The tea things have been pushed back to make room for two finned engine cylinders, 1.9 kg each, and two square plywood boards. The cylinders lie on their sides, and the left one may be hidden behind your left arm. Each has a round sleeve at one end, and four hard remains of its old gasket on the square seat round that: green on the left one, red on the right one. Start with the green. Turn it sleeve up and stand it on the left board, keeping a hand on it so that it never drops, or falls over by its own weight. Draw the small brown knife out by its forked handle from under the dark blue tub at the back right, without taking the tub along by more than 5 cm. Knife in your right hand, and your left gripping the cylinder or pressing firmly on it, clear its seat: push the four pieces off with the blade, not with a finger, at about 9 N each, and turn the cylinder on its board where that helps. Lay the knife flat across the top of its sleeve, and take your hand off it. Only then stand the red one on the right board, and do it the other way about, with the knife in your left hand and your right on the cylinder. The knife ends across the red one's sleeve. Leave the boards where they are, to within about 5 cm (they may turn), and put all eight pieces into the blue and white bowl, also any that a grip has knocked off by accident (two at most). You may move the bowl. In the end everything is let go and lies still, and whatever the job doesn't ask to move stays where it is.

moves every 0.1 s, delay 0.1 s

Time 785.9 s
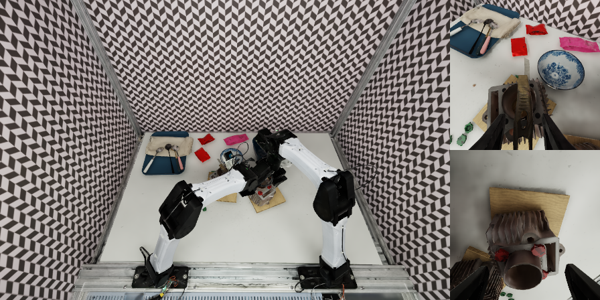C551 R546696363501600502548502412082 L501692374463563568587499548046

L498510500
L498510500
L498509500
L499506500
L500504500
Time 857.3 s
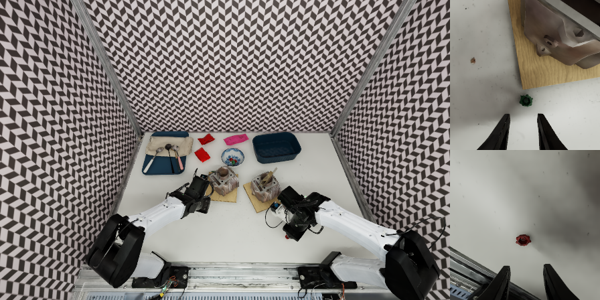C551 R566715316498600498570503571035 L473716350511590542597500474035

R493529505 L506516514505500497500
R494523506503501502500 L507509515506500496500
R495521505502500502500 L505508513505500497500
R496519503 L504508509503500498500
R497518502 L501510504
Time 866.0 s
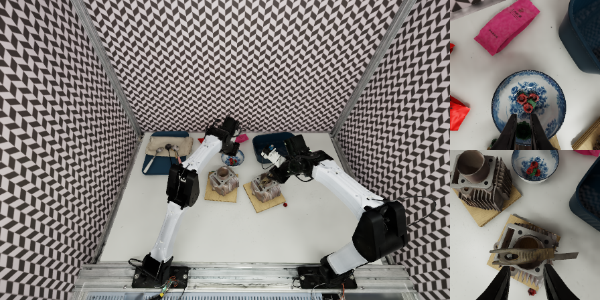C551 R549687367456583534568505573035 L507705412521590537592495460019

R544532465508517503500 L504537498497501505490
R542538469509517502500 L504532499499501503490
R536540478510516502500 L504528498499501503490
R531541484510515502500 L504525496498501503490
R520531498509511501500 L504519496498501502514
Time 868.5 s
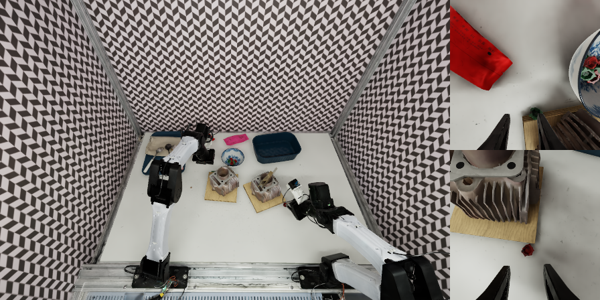C551 R570712347467578553585501552035 L479714402522596517597480483035

L504493496
L501494497
L499497497
L498500497
L498503498
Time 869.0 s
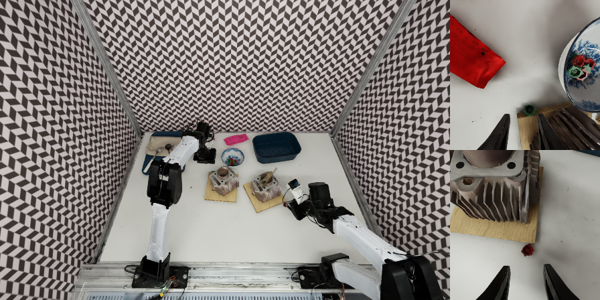C551 R570712347467578553585501552035 L480712402524595517596479482035

L498503499
L499502499
L499502500
L499502500
L499502500
L499502500
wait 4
R499506502 L502503500497500500500
R498511504 L503506498494500501500
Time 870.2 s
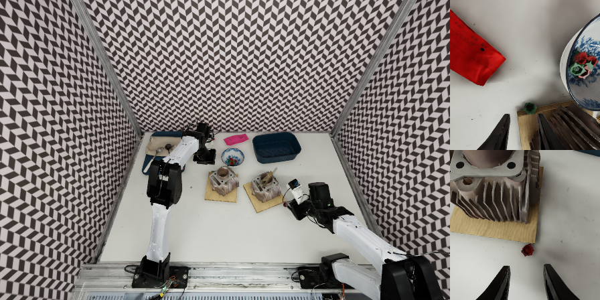C551 R570712347467578553585501552035 L480712401524596516596479482035

R497519508 L506510497489500501500
R495522514 L508517495485500502500
R494519516505500501500 L508525490483501502500
R494514518506500502500 L507528484482501503500
R494508519508500502500 L506526482484501502500
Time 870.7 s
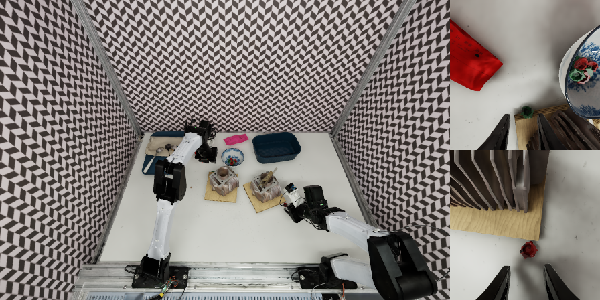C551 R571723347468582548586504551035 L482714402523597507596479485035

R493507519508500502500 L505524485487501502500
R492504518507500502500 L504521486490500501500
R493504515504500501500 L504520489492500501500
R495508507499500500500 L505519490494500501500
R496511500496499498500 L505521490495501501500
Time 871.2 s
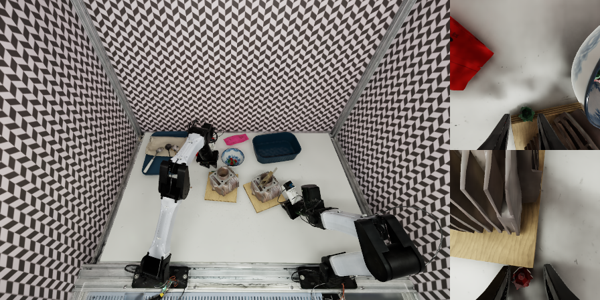C551 R569725354466576555586502551035 L483719399521598497597479487035

R498513496495499498500 L504521491495501501500
R499516493494500497500 L504516494497501500500
R499516491494500497500 L504510499
R500500500500500500500 L500500500500500500500
R500500500 L500500500
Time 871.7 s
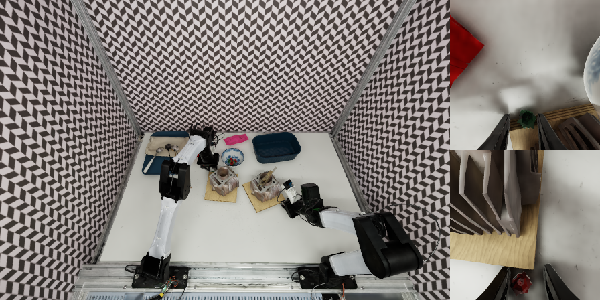C551 R569725355465576555586502551035 L483722397520598494597479487035

R500500499
R500499498
R500499498
R499499498
hold
R499499496499499499500 L502501500
R499499494 L503502500
R499499493498499498500 L504503499499500500500
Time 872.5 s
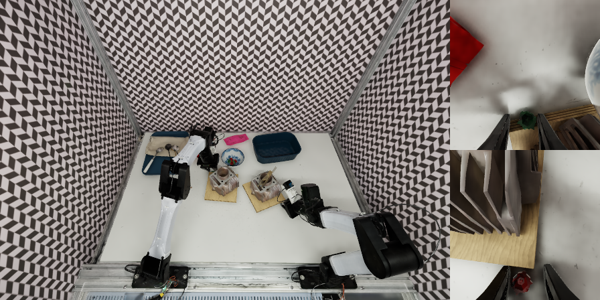C551 R569725354466576555586502551035 L483723397520598494597479487035

R498499493 L505504499
R498499495 L505504499
R498499497 L504504499
R499498499 L504504499
R498498500 L503504499
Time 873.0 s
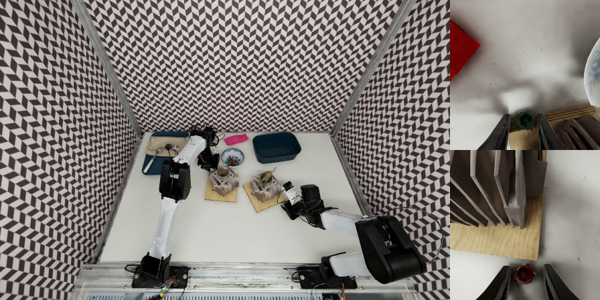C551 R569725353466578553586502552035 L483723397520598494597479488035

R498498500 L503504500
R498498500 L503504500
R499498501 L503504500
R499498501 L502503500
R500498502 L501504500
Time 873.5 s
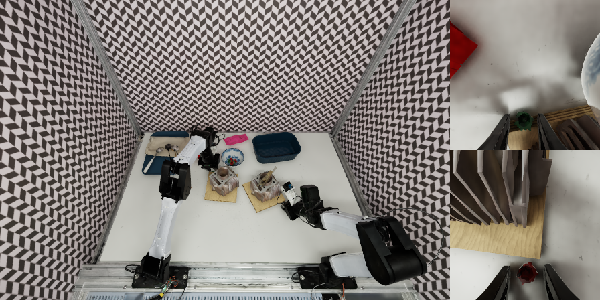C551 R568725352466578552585502552035 L484723397521598494597479487035

R499498502 L500505499
R499498502 L500505498
R499498502 L499503498
R500498502
R500498502
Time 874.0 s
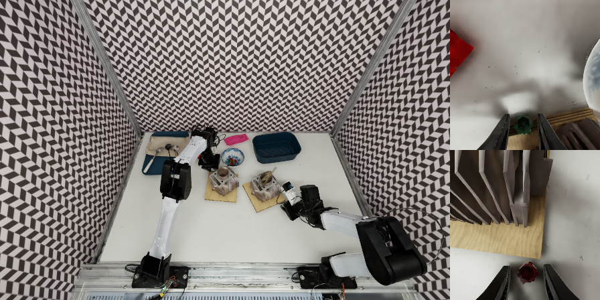C551 R568725352466578552585502552035 L484724397521598494597479487035

R500498502
R500499502
R500499502
R500499502
hold
hold
R500499502
R500499502
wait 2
R500500501500500500470 L500500500500501500472
R500500501500500500470 L500500500500501500472
R500500501500500500485 L500500500500500500487
R500500500500500500485 L500500500500500500487
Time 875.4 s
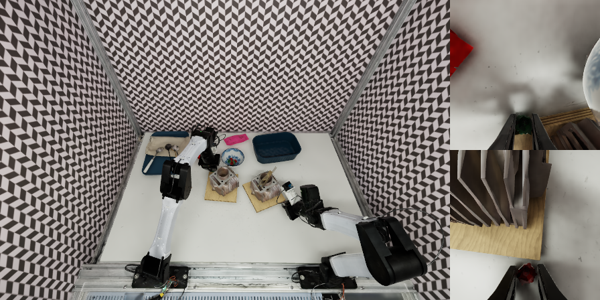C551 R568725352466578553585502552021 L484724397521598494597479487022

R500501500500500500485 L500500500500500500487
hold
hold
hold
hold
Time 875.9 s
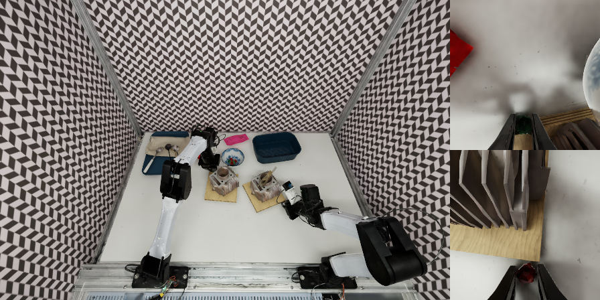C551 R568725353466577553585501552021 L484724397521598494597479487022

hold
R500501499
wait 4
L498492502
L496485503
L492475509503500500490
L489470513505500500490
L492463521511501499490
L495457528516503499490
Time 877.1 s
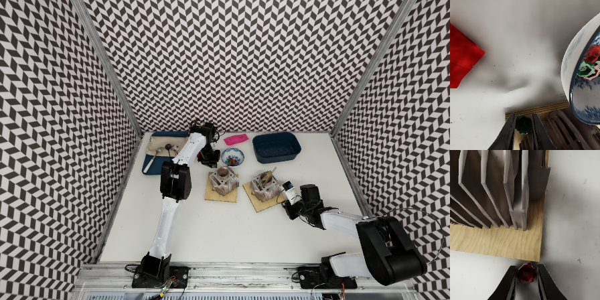C551 R568725353466577553585501552021 L484716400522598498597478486022

L515458528521507500490
L533459527525511502490
L549474521526514506490
L565478519530517508490
L556492517527514508490
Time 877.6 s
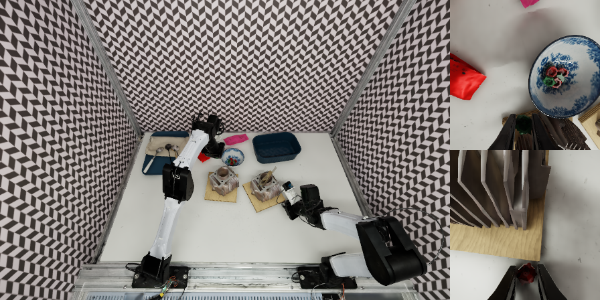C551 R568725353466578553585502552021 L493707406521597515595483472022

L539502517524510507490
R502492498 L517506523519504504490
R503485495 L503506527517500502490
R502466495 L500500528515498500490
R501451496502499501490 L500502523512499500490
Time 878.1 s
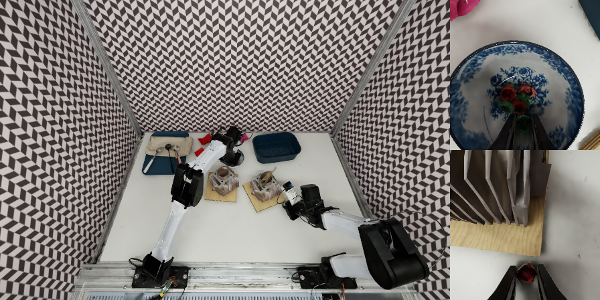C551 R568723351466578553585502552021 L508717405517595525591495458022

R493438503500496500490 L499497518509499500490
R487436506497494499490 L498494514508499500490
R477443514493492499490 L497493512506499500514
R470451517491490498490 L497494510505499501509
R462466524489489497490 L496486508505499501506
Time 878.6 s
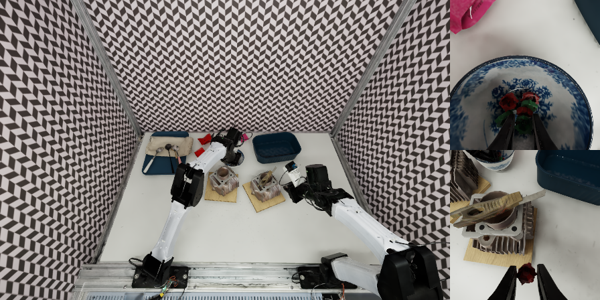C551 R564693361463574557584500554021 L509719408518594530591496458028

R458473529490488497490 L495479507505499501500
R453487535491488497490 L494464503505499500500
R450497539492488496490 L492448500505498499500
R448513541493489496490 L483434493504493496500
R448522543494490496490 L474423489505488492500
